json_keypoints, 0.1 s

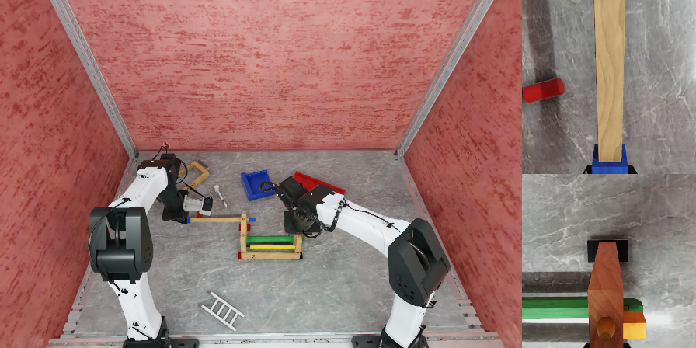R 321 -80 99, 26 0 -97, 1 -100 0, 16. L 365 286 89, -1 -12 -99, -100 0 1, 17. Camera -101 51 885, 63 -2 -77, -1 -100 1
{"right": {"points": [290.4, -80.2, 214.6, 321.0, -61.7, 98.7, 321.4, -97.6, 98.6]}, "left": {"points": [366.5, 301.3, 207.9, 347.1, 286.5, 89.0, 383.6, 286.4, 88.7]}}

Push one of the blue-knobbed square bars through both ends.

{"right": {"points": [290.4, -80.2, 214.6, 321.1, -69.6, 98.7, 321.3, -89.6, 98.6]}, "left": {"points": [361.5, 293.0, 208.9, 352.4, 278.1, 89.8, 372.4, 278.3, 89.9]}}
